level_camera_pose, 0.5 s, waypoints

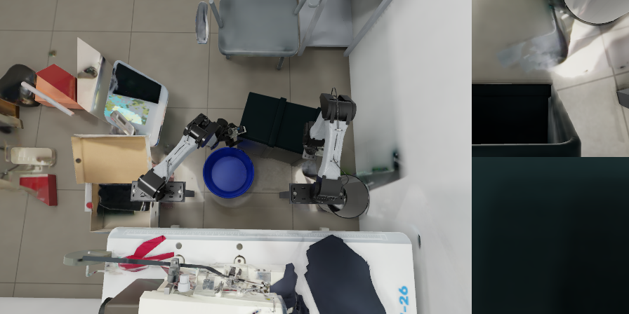R 18 1364 349, 73 64 22, 27 1 -96, 76. L 398 1269 223, 35 93 -10, -27 0 -96, 0. Camera 1705, 0 99 16, 100 0 0
R505841337573564522527501404076 L600817306535593490473500404000

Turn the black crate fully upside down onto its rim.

R507839337576562521525502403068 L599817306534594491473500404000
